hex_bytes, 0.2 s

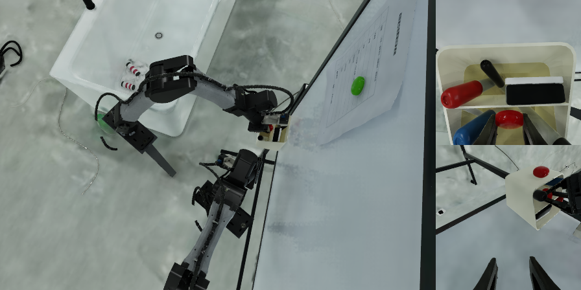R 136 934 194, 50 74 46, 19 -61 77, 38. L 194 996 352, 57 81 -14, -23 0 -97, 30. Camera 1976, 0 96 27, 100 0 0

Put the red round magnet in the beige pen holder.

8008008008008008009A07FE7FB803800800800FFF
